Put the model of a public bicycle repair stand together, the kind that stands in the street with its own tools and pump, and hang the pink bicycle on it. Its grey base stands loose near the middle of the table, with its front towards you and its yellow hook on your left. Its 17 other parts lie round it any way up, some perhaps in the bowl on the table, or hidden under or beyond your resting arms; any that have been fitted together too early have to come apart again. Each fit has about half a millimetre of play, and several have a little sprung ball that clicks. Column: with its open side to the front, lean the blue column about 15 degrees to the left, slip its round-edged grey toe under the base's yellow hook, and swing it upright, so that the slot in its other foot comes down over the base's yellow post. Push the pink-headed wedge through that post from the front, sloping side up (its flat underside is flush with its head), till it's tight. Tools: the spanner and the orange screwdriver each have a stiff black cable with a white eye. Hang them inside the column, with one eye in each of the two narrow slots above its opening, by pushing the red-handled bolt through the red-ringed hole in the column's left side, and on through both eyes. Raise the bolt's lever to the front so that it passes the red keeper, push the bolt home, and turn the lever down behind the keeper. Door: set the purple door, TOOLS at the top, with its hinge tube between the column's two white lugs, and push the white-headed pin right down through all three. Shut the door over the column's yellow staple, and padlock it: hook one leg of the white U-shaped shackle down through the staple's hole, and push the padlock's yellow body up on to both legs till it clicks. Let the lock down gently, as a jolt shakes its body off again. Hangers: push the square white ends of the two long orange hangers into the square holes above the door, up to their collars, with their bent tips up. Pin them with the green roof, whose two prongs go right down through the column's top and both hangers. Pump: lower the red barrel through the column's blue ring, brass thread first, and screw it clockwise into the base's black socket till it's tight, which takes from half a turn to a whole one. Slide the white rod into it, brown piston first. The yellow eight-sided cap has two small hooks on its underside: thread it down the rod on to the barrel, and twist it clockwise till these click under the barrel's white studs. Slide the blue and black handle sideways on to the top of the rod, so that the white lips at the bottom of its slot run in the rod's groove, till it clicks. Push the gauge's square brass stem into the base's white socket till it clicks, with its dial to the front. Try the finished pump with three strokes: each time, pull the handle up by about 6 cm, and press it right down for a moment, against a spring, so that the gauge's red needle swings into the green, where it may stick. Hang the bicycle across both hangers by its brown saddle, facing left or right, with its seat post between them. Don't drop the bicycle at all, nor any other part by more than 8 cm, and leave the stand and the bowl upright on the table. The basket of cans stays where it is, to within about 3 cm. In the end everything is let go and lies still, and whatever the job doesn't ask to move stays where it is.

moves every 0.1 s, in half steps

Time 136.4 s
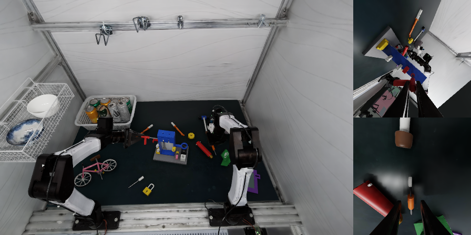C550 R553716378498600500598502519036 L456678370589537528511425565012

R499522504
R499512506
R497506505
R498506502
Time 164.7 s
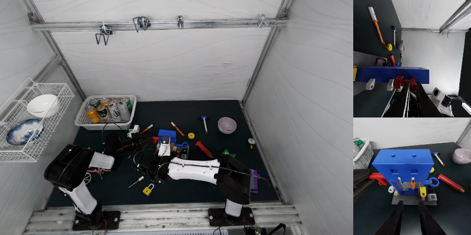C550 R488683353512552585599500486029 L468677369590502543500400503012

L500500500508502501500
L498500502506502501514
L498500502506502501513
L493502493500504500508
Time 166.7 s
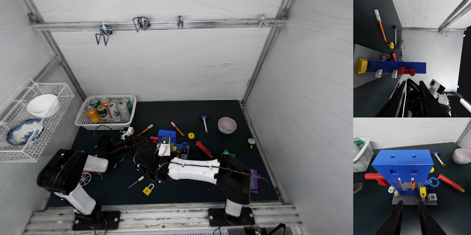C550 R488683353512552585599500486029 L461677365591502542500400503024

hold
hold
hold
hold
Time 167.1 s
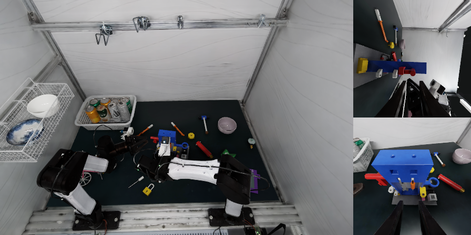C550 R488683353512552585599500486029 L461677365591502542501400503024

R515508494488498498540 L501518490505508509500
R533516487477494493540 L501540476511516521500
R563516477463492493540 L493548467524526531500
R593520475451492493520 L488548459535532538500
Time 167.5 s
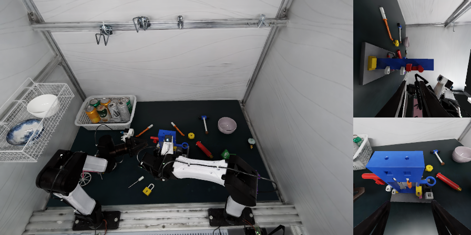C550 R493681352510558580599500487083 L460683362592509537510401498024

R623520473443492494510 L485534464551538535500
R637518469437490497500 L484522470561542534500
R641522467435490499500 L485518478565542529500
R635526465436488501500 L487520480564542526500
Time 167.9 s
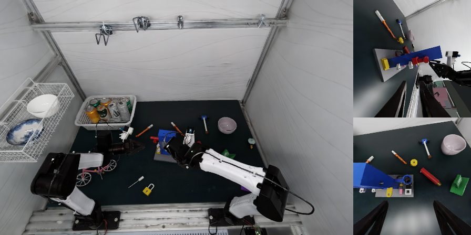C550 R516677352509576565599501484087 L456686361595517526525409468024

R622536465437486501500 L491522477562542522500
R614544464438482502500 L491524477561542520500
R602548464440482504500 L491532479561540518500
R594546465444480506500 L491538481561540518500
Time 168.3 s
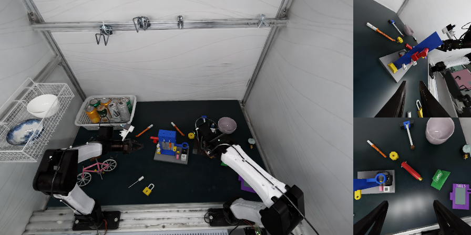C550 R539679351509589545598500480087 L455688361596523516528429435024

R588548466447480507500 L492540485563540518500
R586544468449480511500 L493538491567540517500
R589546474451482513500 L493540495561536516500
R590548480451484513500 L493542495555532515500
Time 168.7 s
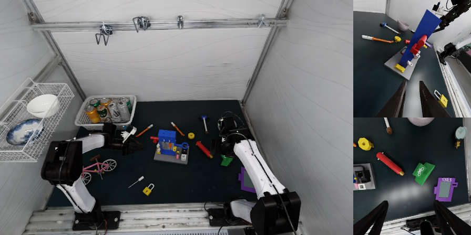C550 R559684348508597523598497479087 L454692362596529507519457412024

R597552483451486513500 L497536492538524511500
R603554484452488515500 L499528492525518509500
R609562483450490515500 L501518492513512504500
R612568481450492517500 L501514494504508501500
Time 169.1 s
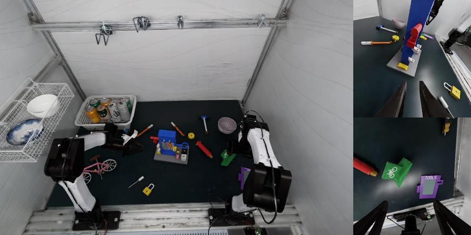C550 R580692346506600499597494476087 L453695361595532504513474404024

R601570482456494518500 L501512496
R592570481460498518500 L503510495494504499500
R566564483470498514500 L501508496492502499500
R548558485476498513500 L504508497492502499500
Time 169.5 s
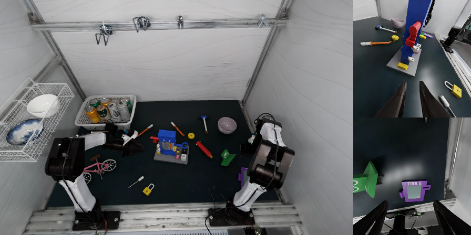C550 R596702345501598481596494474088 L453696361594533503512475404024

R522548483482496513500 L503506495494502499500
R508540487487498512500 L501504496
R498532488489498512500
R492528487491498511500
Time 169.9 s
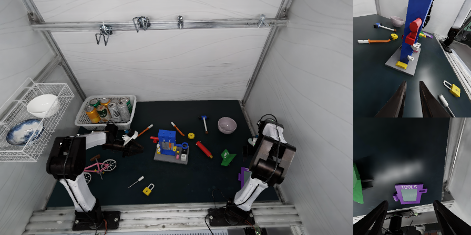C550 R599706344500597477597494476088 L453697361594533502512472405024

R488526486491500511500
R488524486491500511500
R486522484491500511500
R486522484489500512500
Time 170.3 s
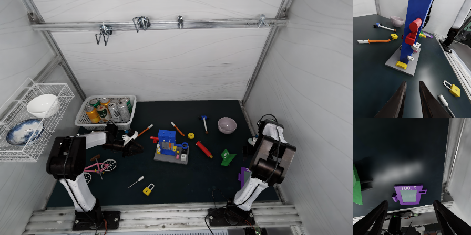C550 R600706344501598478597494476088 L453697361594533502512472405024

R485522482489502512500
R485522482489502512500
R486520484491502511500
R488512487493500509500
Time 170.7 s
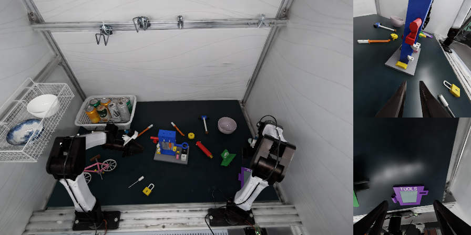C550 R599709343498597474597495476088 L453697361594533502512472405024

R491504493497500506500
R492500497
R494498497
R496498499
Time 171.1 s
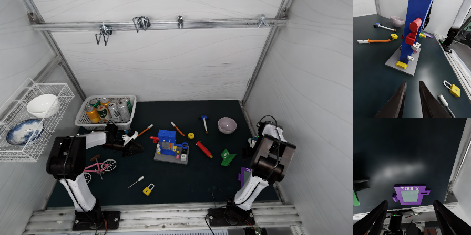C550 R598709342496596473597497476088 L453697361594533502512472405024

hold
hold
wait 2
R505514507504500497500
R508528513509500495500
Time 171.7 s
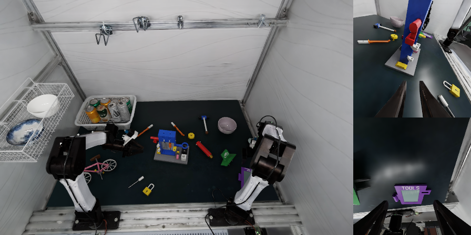C550 R598709342496596473597498476088 L453697361595532502511472405024

R505544505505500495500
R499554496504500497500
R499546496502500498500
R502536498
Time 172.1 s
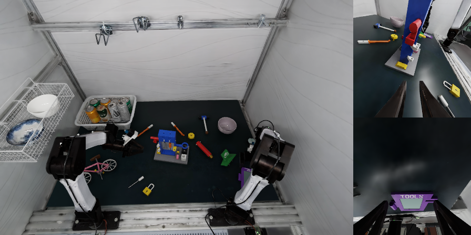C550 R596716339495596472597498476088 L453697361595532502511472405024

R507522505504500497500
R507514507
R507510507
R505508505
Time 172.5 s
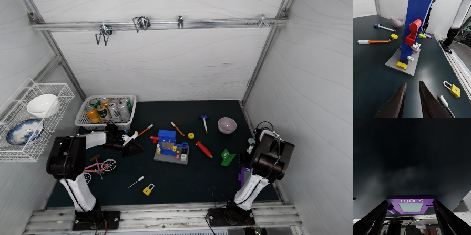C550 R597718339495596472597498476088 L453697361595532502511472405024

R503506506
R503504504
R505504505
R505504505
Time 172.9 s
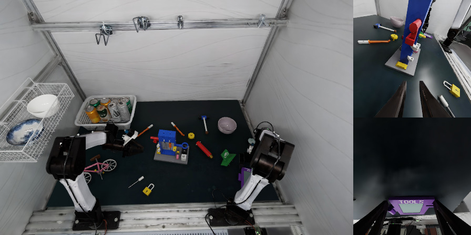C550 R597718339495596472597498476088 L453697361595532502511472405024

R503504506502500498493
R502502502502500498493
R502502500500500498486
R500500500500500500486
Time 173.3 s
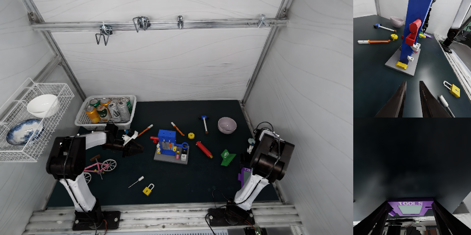C550 R597719340496596473597498476081 L453697361595532502511472405024

R500500500500500500486
R500500500500500500493
R500500500500500500493
R500500500500500500493
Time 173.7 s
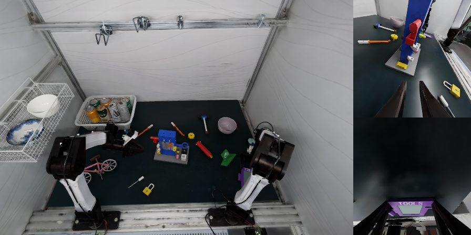C550 R597719340496596473597498476080 L453697361595532502511472405024

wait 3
R497492494498500500490
R495484491496502503490
R489470495498502502490
R486458500502504502490
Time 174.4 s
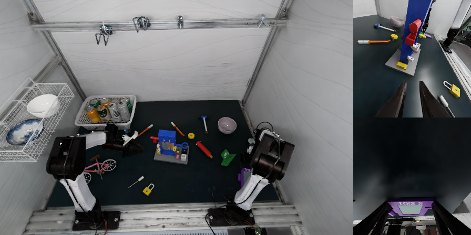C550 R597719339495596472597498476080 L453697361595532502511472405024

R473440510512506498490
R462422519524508495490
R436410519533510491490
R408412509537510491490
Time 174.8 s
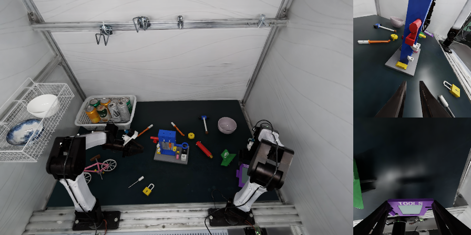C550 R591709341499599484596497474080 L453697361595532502511472405024

R387418497541510490490
R383420498545512490490
R387426501549512487490
R392432505553514489490
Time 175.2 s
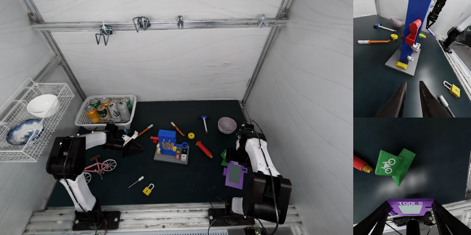C550 R572697340505600507597497475080 L453697361595532502511472405024

R400442506551514489490
R411446510551516489490
R422450517551518491490
R428454520551520491490
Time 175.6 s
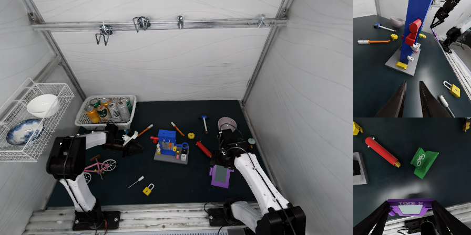C550 R554691339509596528598497478080 L453697361595532502511472405024

R433454523552522493490
R431452528554522497490
R428450532560522498490
R422448533565522501490
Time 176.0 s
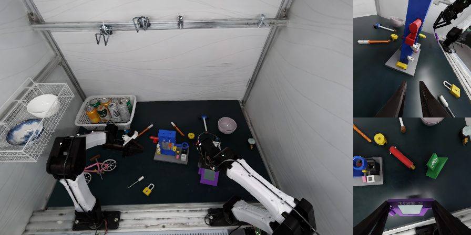C550 R540687339512588546598497479080 L453697361595532502511472405024

R404448535569518503490
R392446537573516504490
R372446542577512504490
R357438546584510509490
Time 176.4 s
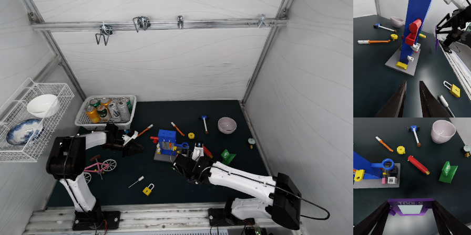C550 R521687340516573567598494483080 L453697361595532502511472405024

R343438550584508511490
R339440550585506513490
R350448551579504513490
R359456550572502512490
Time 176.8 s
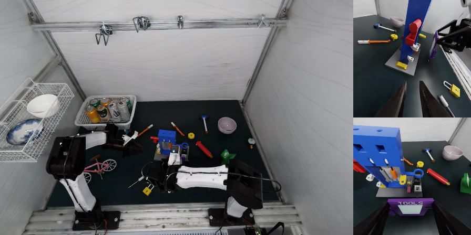C550 R497689346516549586599494484080 L453697361595532502511472405024

R394458549560502510490
R418458548547504508490
R451454541537504507490
R471454536529506508490
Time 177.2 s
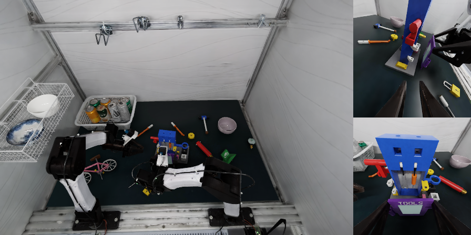C550 R486690350515536592599495486080 L453697361595532502511472405024

R488456528523506507490
R499462524519508505490
R500468516517506504490
R500472512515506504490
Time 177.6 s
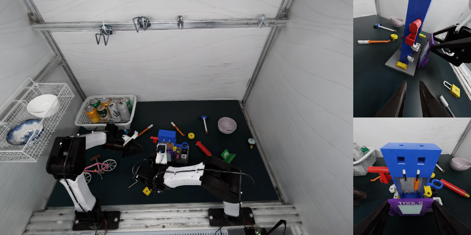C550 R485688353515532593599497485080 L453697361595532502511472405024

R501472508515506504490
R503474508515506504490
R503474508513506504490
R503474508513506504490
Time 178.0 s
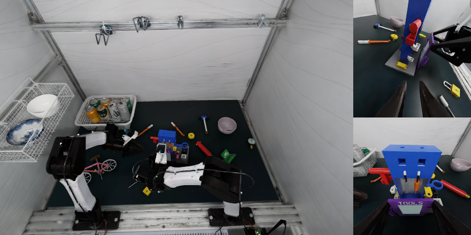C550 R485688354515531594599497485080 L453697361595532502511472405024

R503478506511506505490
R501482504508504503490
R498486502506502503490
R498490502
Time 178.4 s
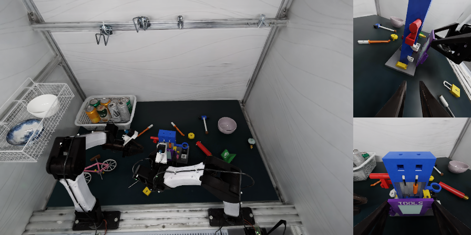C550 R485685354517527595598499483080 L453697361595532502511472405024

R498494500
hold
hold
hold
R501498506
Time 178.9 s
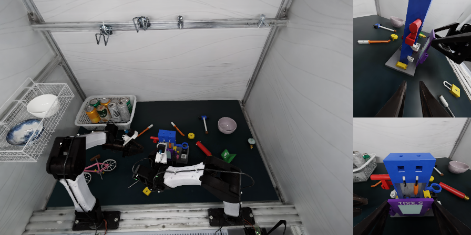C550 R485685355517526595598499483080 L453697361595532502511472405024

R502496514498498502490
R502496516
R504498512
R499498504
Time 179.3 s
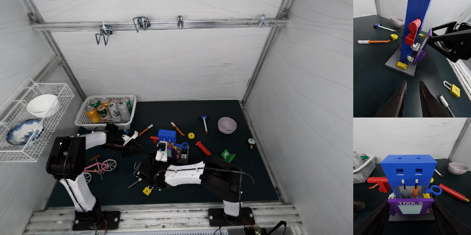C550 R486685357518525595598498482080 L453697361595532502511472405024

R498500502497496505490
R498500502497496505490
R498502502497498506490
R498502502497498506490
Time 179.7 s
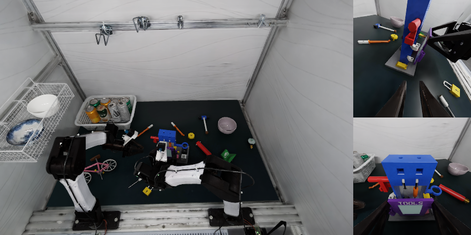C550 R486685357518525595598497482080 L453697361595532502511472405024

R499504504497498506490
R499504504497498506490
R501506504495498507490
R501504506495498507490
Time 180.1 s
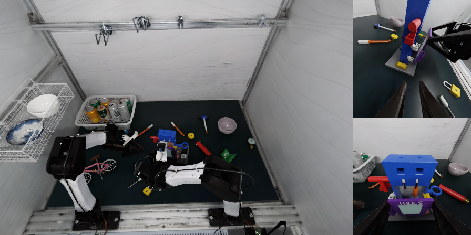C550 R486685357518525595598497483080 L453697361595532502511472405024

R501500506495498507490
R501500506495498507490
R501500506497498506490
R501500506497498506490
R501500506495498507490
R501500506495498507490
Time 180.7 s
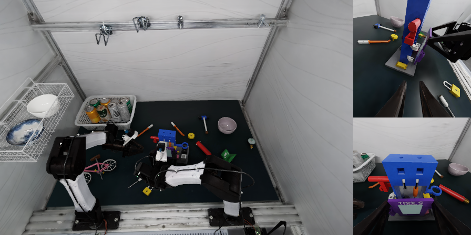C550 R486685357517525595598497483080 L453697361595532502511472405024

R501500506495498509490
R501500506497500506490
R501502504
hold
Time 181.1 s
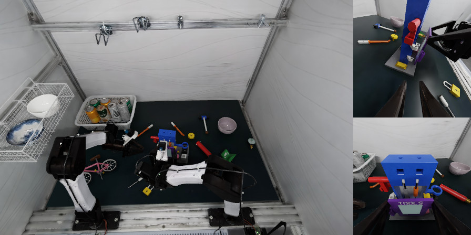C550 R486685357516527595599498484080 L453697361595532502511472405024

hold
hold
hold
hold
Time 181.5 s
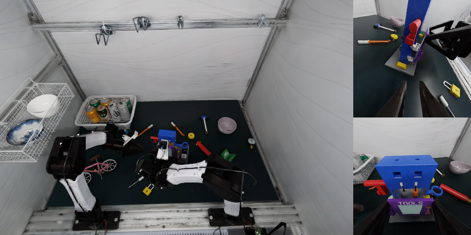C550 R487685359517527595598501482080 L453697361595532502511472405024

R495500493
R495500493
R495500493
R497500494
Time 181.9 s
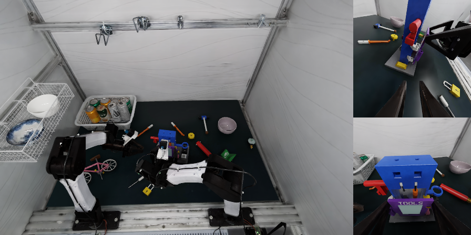C550 R487685359517527595598501482080 L453697361595532502511472405024

R497500496
R496498503502498498490
R493494511502498500490
R498494516
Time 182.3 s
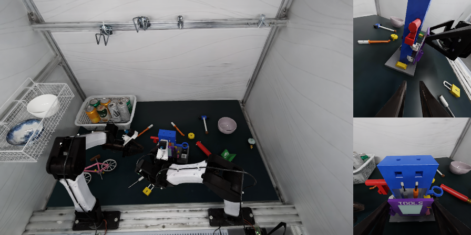C550 R486685358516527595599500483080 L453697361595532502511472405024

R503496520
R504498518
R506498517
R506498513
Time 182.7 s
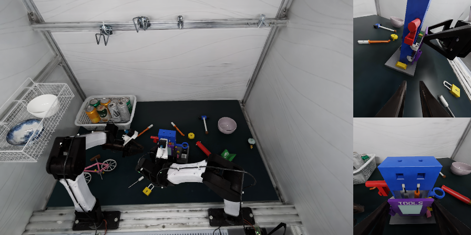C550 R486685360516527595599500484080 L453697361595532502511472405024

R506498511
R505500509
R505502509
R505502509
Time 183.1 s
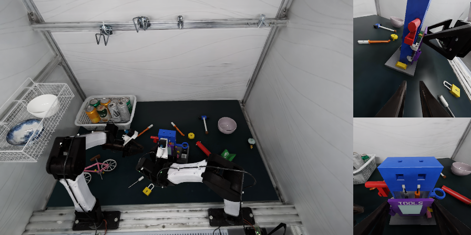C550 R486685360516527595599500484080 L453697361595532502511472405024

R505504509
R505506509
R507506509
R507504509
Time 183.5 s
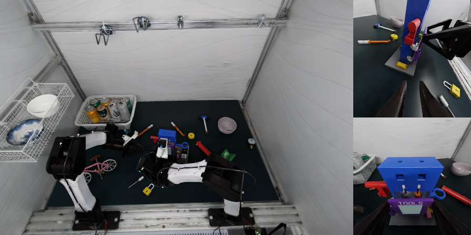C550 R486685361515527595599499484080 L453697361595532502511472405024

R507500509
R507500509
R507500509
R507500509
R507500509
R507500509
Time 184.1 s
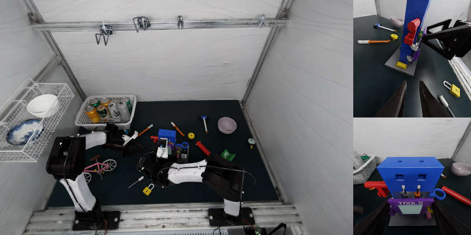C550 R486685361516527595599499484080 L453697361595532502511472405024

R507500507
R503498504
hold
hold
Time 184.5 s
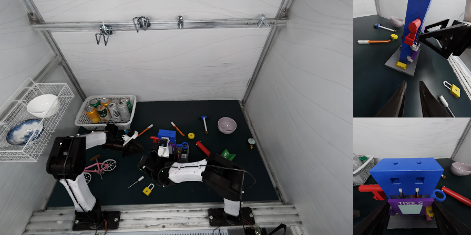C550 R487685362516526595599500483080 L453697361595532502511472405024

hold
hold
hold
hold
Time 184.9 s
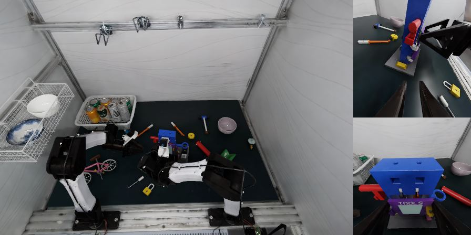C550 R487685362516527595599500483080 L453697361595532502511472405024

hold
hold
hold
hold
hold
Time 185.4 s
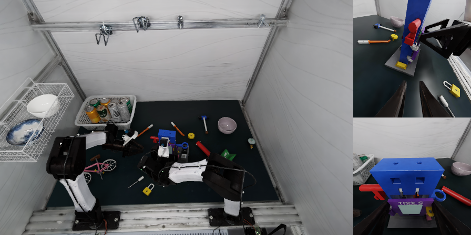C550 R487685362516527595599500484080 L453697361595532502511472405024

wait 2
R500500502
R499500504498500500490
R499500506
R499498508
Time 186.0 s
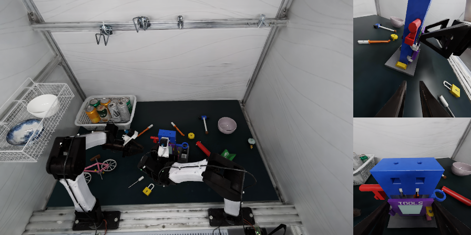C550 R487685362516527595599500484080 L453697361595532502511472405024

R499498508
R499498506
R499498506
R499498506
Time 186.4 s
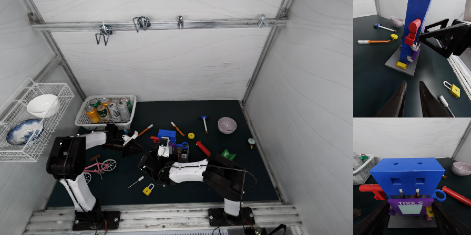C550 R487685362515528595599500484080 L453697361595532502511472405024

R499498506
R497498505
R496498503
R496498503
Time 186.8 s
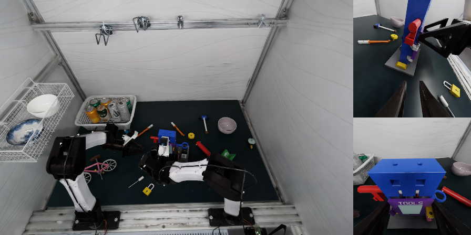C550 R487685363516528595599500484080 L453697361595532502511472405024

hold
hold
hold
hold
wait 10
